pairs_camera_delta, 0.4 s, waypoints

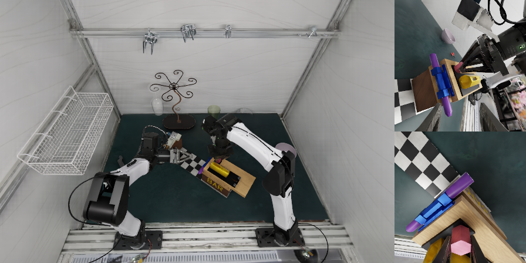R 101 126 829, -1 64 76, 98 -16 15, 22. L -39 114 814, 98 4 19, 19 -8 -98, 45. Camera 887, 1 -65 -76

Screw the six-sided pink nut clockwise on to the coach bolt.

R: position x=+0 y=+1 z=+2 rotation rx=-0.8 ry=+24.4 rz=+29.3 grip=-4 | L: position x=+0 y=+0 z=+0 rotation rx=-0.3 ry=+0.4 rz=+0.3 grip=+1
